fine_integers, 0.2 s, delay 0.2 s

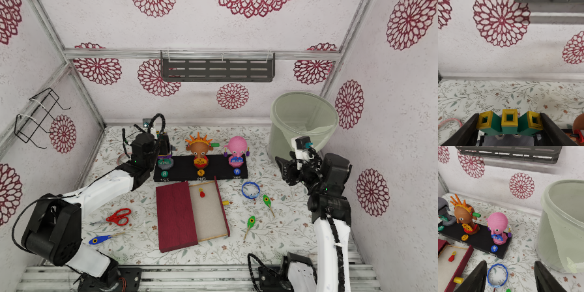R 298 -285 309, 87 36 -32, 39 -92 1, 52. L 461 178 237, 96 2 -27, 2 -100 -1, 65. Camera -134 -58 887, 64 -1 -77, -1 -100 1
29774,-28470,30943,-23370,-4761,-16789,5227,46078,17785,23748,-24923,-98,-18828,6515

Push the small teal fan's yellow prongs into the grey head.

29780,-28467,30951,-23364,-4769,-16796,5178,46354,17811,22309,-24770,-594,-18822,5446
